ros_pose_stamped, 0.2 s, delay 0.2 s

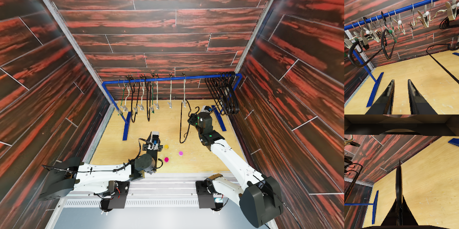R 384 -196 241, 91 19 -38, -10 -77 -63, 4. L 238 43 257, 100 2 1, 2 -97 -26, 26. Camera -47 -63 796, 62 0 -79, -1 -100 0
right_pose: {position: {x: 0.3836, y: -0.1963, z: 0.2412}, orientation: {x: -0.800, y: 0.222, z: -0.496, w: 0.254}}
right_gripper: {position: 0.0037}
left_pose: {position: {x: 0.2380, y: 0.0429, z: 0.2569}, orientation: {x: -0.699, y: 0.084, z: -0.704, w: 0.100}}
left_gripper: {position: 0.0260}

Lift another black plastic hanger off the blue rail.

right_pose: {position: {x: 0.3709, y: -0.2663, z: 0.3147}, orientation: {x: -0.851, y: 0.077, z: -0.499, w: 0.142}}
right_gripper: {position: 0.0000}
left_pose: {position: {x: 0.2560, y: 0.0715, z: 0.2983}, orientation: {x: -0.709, y: -0.040, z: -0.703, w: 0.038}}
left_gripper: {position: 0.0265}
